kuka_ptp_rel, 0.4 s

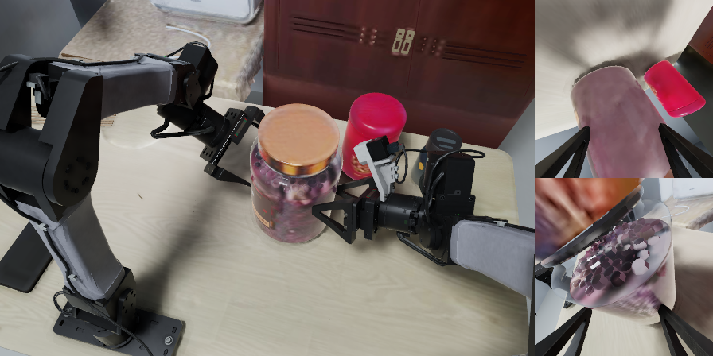R joints 12 81 30 10 -59 -10, 261 -42 116, 19 92 -33, 82 -34 -46, 90. L joints -5 98 64 -44 50 -68, 316 99 111, 6 -76 -64, 83 -32 46, 92. Camera -125 -28 700, 56 14 -82, 25 -97 0

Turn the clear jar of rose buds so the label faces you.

R: PTP_REL {A1 -2.49, A2 15.73, A3 20.73, A4 -40.12, A5 -6.52, A6 -36.20}
R: GRIP(90.3)
L: PTP_REL {A1 -2.33, A2 -15.66, A3 -16.02, A4 15.79, A5 -6.29, A6 -20.51}
